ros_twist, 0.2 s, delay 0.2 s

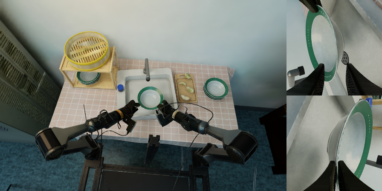R 243 -56 140, 58 59 -57, 40 40 82, 3. L 223 75 161, 61 -60 -52, -38 36 -85, 26. Camera -150 25 1024, 46 2 -89, 7 -100 1

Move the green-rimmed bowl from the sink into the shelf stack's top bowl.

right_twist: {linear: {x: 0.000, y: 0.000, z: 0.000}, angular: {x: 0.00, y: 0.00, z: 0.00}}
right_gripper: {position: 0.000}
left_twist: {linear: {x: 0.042, y: -0.039, z: -0.039}, angular: {x: 0.04, y: -0.05, z: -0.01}}
left_gripper: {position: 0.026}
